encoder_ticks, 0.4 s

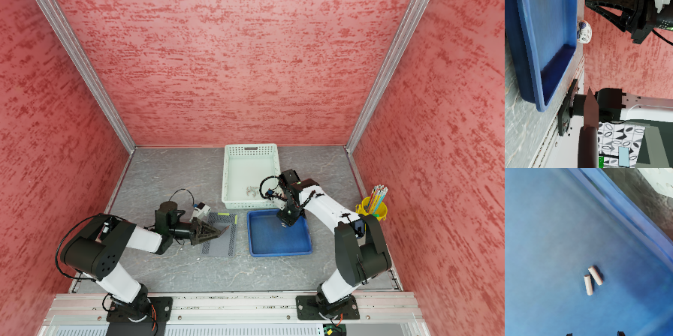R joints 20 92 64 -53 -1 -29, 288 -197 74, 13 6 -99, 75 -66 5, 24. L joints -18 96 21 48 73 -66, 215 64 103, -6 -99 -13, 2 -13 99, 9. Camera -133 -58 888, 64 -1 -77, -1 -100 0
2278,3094,2771,1440,2037,1724,24,1843,3136,2292,2593,2883,1298,9

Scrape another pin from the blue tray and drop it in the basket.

2266,3063,2685,1514,2043,1679,24,1846,3136,2293,2593,2879,1298,0
